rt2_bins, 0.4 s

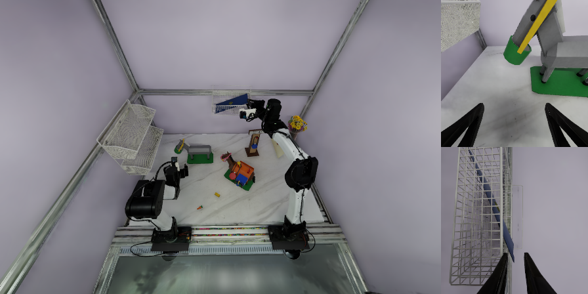R 605 -117 408, 87 50 -1, 1 1 100, 23. L 380 329 81, 91 14 -39, 12 -99 -7, 95. Camera -125 63 892, 63 -2 -77, -1 -100 1

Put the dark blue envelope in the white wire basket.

0 119 129 128 128 128 128 191 128 128 128 128 128 128 0
